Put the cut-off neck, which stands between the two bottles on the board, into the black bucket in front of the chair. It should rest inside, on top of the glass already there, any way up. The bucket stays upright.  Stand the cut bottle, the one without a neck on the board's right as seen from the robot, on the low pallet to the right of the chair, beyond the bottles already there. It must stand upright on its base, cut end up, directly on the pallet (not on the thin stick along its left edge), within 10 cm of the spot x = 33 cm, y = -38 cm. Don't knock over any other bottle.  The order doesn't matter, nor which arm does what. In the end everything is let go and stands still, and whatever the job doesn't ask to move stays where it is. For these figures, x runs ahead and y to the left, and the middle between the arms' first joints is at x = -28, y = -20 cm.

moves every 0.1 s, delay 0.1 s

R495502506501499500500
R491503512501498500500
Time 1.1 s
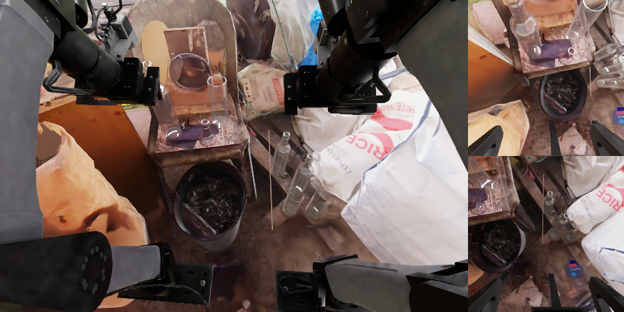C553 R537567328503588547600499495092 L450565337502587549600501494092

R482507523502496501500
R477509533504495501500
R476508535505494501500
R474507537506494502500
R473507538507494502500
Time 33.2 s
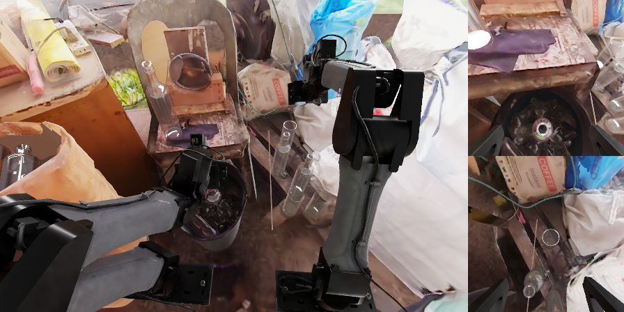C553 R557620403498578562600501502079 L475629339502560580600498499091

L497508489491501503500
L499502493494501502500
L500499496496501501500
L501498497497501501500
L501498497
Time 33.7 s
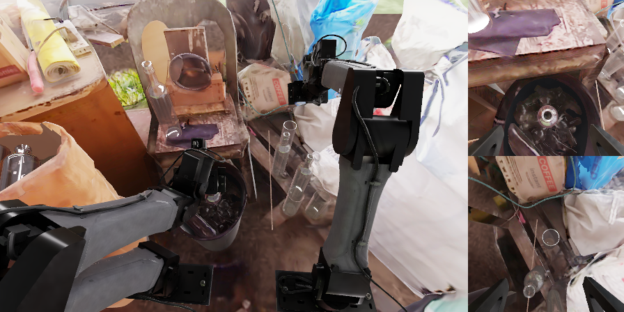C553 R557620403498578562600501502079 L474632337499566575600502499091

L501501497
L501502497
L501502498
L502501499
L502499500
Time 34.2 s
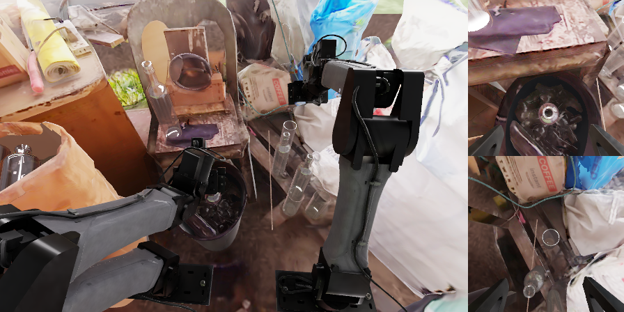C553 R557620403498578562600501502079 L474632336499568574600503499091

L502499501
hold
hold
hold
hold
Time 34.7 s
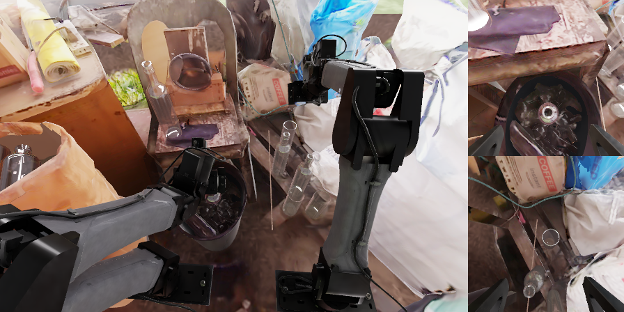C553 R557620403498578562600501502079 L474632336499568574600503499091

hold
hold
hold
hold
hold
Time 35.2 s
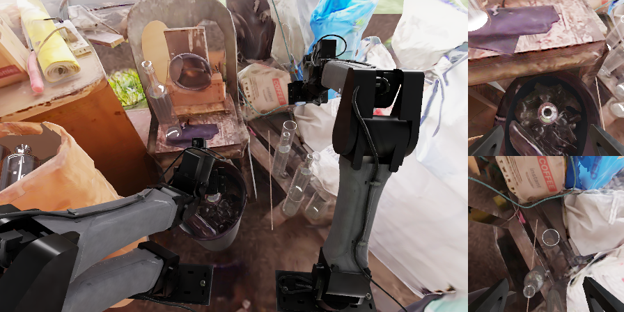C553 R557620403498578562600501502079 L474632336499568574600503498091

hold
hold
hold
hold
hold
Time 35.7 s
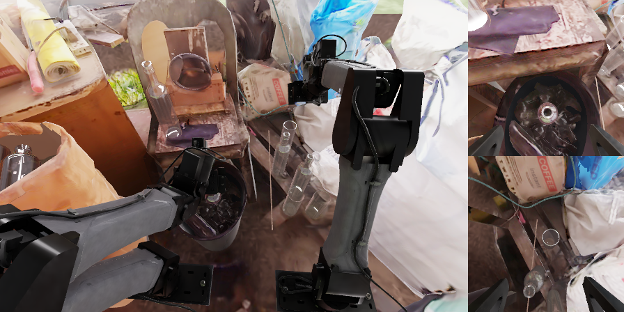C553 R557620403498578562600501502079 L474632336499568574600503498091

done
